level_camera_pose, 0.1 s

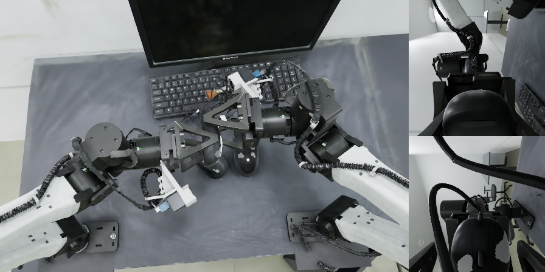R 12 557 199, -100 4 -6, 4 100 -1, 90. L 12 560 165, 99 1 13, -1 100 -1, 61. Camera 821, 0 95 31, 100 0 0
R503639300400504494504600499090 L503640291599501513499600499061

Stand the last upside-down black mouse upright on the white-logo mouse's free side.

R503639300400504494504600499050 L503640291599501513499600499048
